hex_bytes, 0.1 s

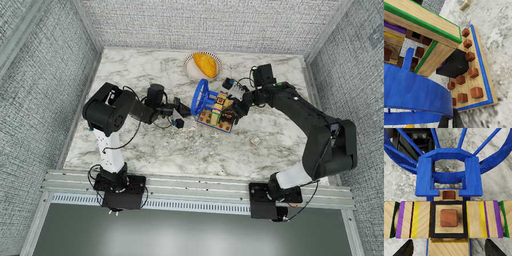R 146 714 476, -64 72 26, 38 0 93, 70. L 5 792 488, 96 29 7, -23 85 -47, 4. Camera 865, 0 89 46, 100 0 0

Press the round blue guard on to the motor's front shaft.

800800800800800800402800800800800800800FFF
